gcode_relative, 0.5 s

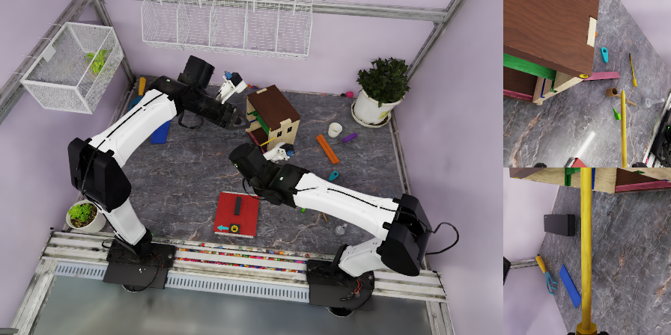R 268 6 220, 78 29 -55, -44 -37 -82, 10. L 348 33 263, 14 -77 -62, -64 -55 53, 47. Camera -160 -30 888, 50 3 -87, 10 -100 2

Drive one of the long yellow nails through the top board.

T1 G91 G1 X17.0 Y28.9 Z-20.2 A0.2 B0.2 C-0.2 S0.0
T2 G91 G1 X-0.2 Y-0.6 Z-0.5 A0.0 B0.0 C0.0 S47.4
